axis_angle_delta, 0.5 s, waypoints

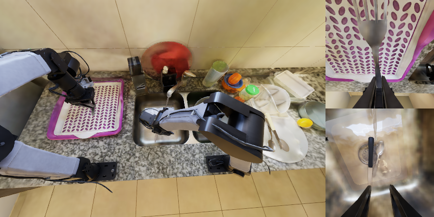R 197 -14 -62, 17 -8 -98, -24 -97 4, 42. L 293 336 100, -10 -3 -99, 11 -99 2, 13. Camera 49 12 562, 42 -5 -91, -5 -100 3

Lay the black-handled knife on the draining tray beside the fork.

right position: 4.0 2.2 -1.0; rotation: 0.15 -0.73 -0.67 5.8; gripper: 4.2
left position: -0.9 1.2 -1.8; rotation: 0.13 0.53 -0.84 4.9; gripper: 0.0
